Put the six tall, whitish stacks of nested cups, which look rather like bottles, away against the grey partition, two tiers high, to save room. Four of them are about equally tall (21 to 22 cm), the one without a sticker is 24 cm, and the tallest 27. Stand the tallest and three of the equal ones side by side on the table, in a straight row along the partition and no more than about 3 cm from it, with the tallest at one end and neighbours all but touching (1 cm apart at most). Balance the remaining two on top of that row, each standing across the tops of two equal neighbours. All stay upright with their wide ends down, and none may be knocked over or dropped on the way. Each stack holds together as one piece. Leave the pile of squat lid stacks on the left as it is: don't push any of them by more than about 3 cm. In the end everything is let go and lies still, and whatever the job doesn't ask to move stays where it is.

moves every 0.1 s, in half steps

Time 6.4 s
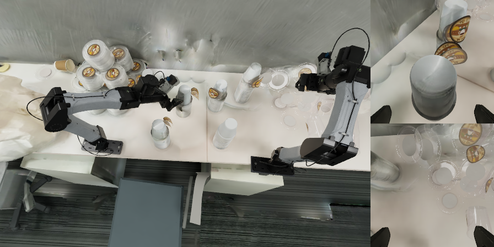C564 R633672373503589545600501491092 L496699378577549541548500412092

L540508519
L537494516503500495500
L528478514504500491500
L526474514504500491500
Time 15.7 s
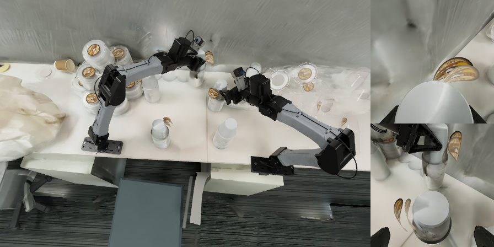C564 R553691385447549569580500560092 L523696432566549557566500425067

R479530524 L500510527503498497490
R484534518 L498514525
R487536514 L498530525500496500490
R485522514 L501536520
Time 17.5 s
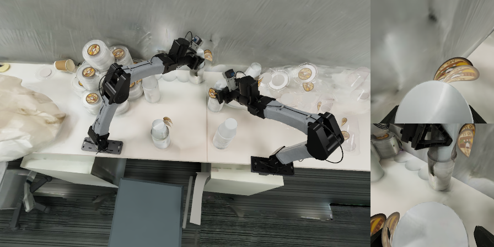C564 R547703393447548570580500561092 L522702440565546561568500427067

L502510501
L502510500
L502506500
hold
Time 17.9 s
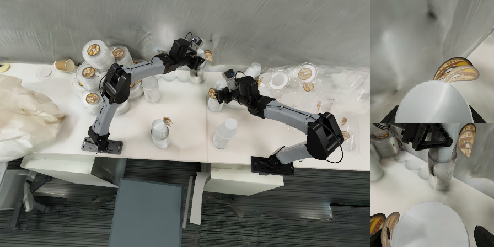C564 R547703393447548570580500561092 L523702440565546560568499427067

hold
R500498500500500500460 L500502500500500500526
R500498500500500500460 L500502500500500500526
R498498500500500500469 L500506500500500502519
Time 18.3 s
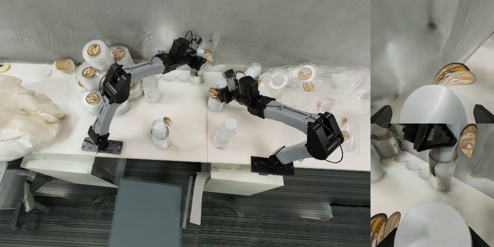C564 R547703392446548570579501561067 L523700441566544561568499427091

R500498500500500500474 L497518497
R500498502500500500474 L495520495497500505500
R500498500500500500474 L495520495497500505500
R500476502 L481508482495500505500
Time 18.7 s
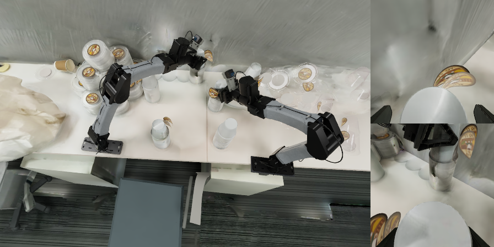C564 R547703392446548569579501561067 L523700441566543562568499427091

R500454500 L468496469495500505500
R499424506 L446476447495500505500
R498396511 L430448433
R496388526510504508490 L429432427
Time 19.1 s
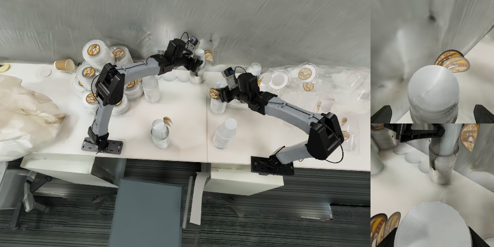C564 R548701392449556565579501561067 L517696435566544561568499427091

R492382541517504512490 L432438424499502502500
R490386552519506512490 L433464422496502507500
R496414544515506509490 L452496438492502510500
R502434559512508507490 L456510430492504510500
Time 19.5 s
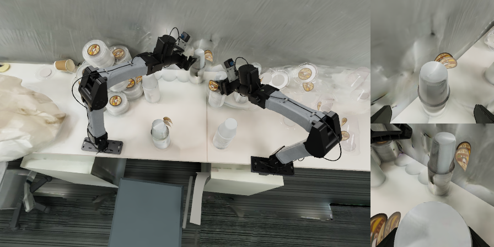C564 R546693397449553568580501560067 L508685427566542562568499427091

R505438577510512508490 L454516421492506510500
R503434596512514507490 L446512406490506511500
R502432576512510507490 L462504421494506508500
R511434569514510507490 L467504415496508507500
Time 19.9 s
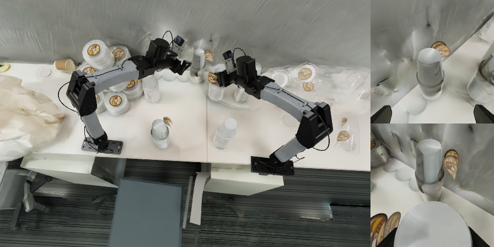C564 R546693408453554570583501555067 L502682418567544560567499426091

R518436572514512507490 L461520409492510510500
R522438583514514507490 L454528398491510513500
R521440567514512507490 L463524418492508510500
R516446558514510507490 L463520418494510510500
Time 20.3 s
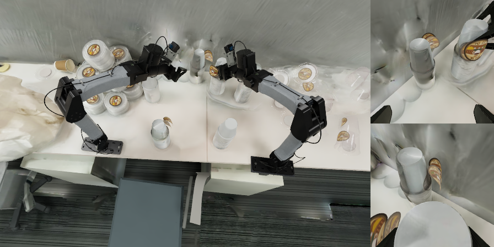C564 R548693417457554572586501551067 L497681407569546557564499423091

R514448556514508507490 L460528413493510512500
R514450565514510507490 L455534400491512513500
R514448556514508507490 L463526418494510510500
R504450549516506506490 L462526421494510510500
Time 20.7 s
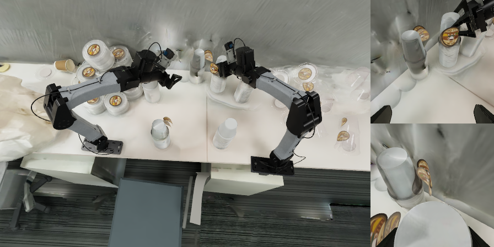C564 R550696423460555573588501548067 L492679395571547553560500420091

R495452547516504508490 L457534416493512512500
R490456550516504508490 L451540403491514515500
R494456543514504507490 L462534423493512512500
R497454538514504507490 L462532423495512512500
